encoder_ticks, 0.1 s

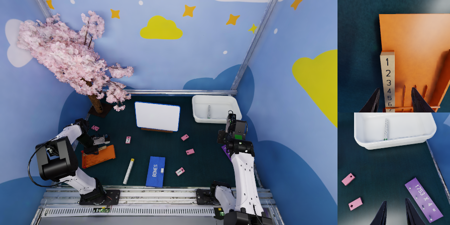R joints -11 54 54 -49 1 0, 264 -360 212, 65 -14 -75, -21 -98 0, 25. L joints 21 95 58 -54 4 91, 254 396 40, 1 -7 -100, -94 -35 2, 45. Camera -135 -51 894, 63 -1 -78, 0 -100 1
1926,2663,2666,1492,2055,2050,25,2292,3129,2707,1430,2097,3083,45

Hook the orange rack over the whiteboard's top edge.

1926,2663,2666,1492,2055,2050,26,2287,3151,2693,1481,2097,3075,46
